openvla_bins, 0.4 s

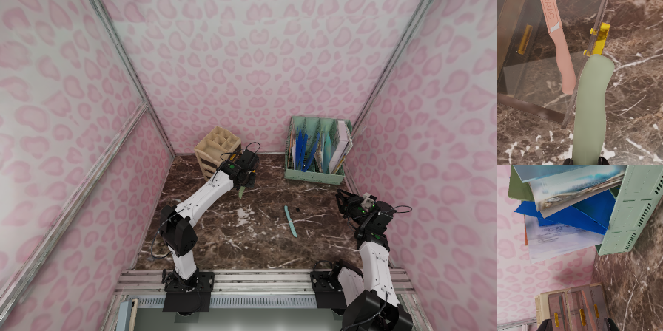R 398 127 770, -26 -56 79, 8 80 59, 33. L -16 68 830, 10 16 98, 98 17 -13, 17. Camera 898, -2 -63 -77

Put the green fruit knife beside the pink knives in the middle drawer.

128 128 128 128 128 128 90 119 100 158 132 114 121 0
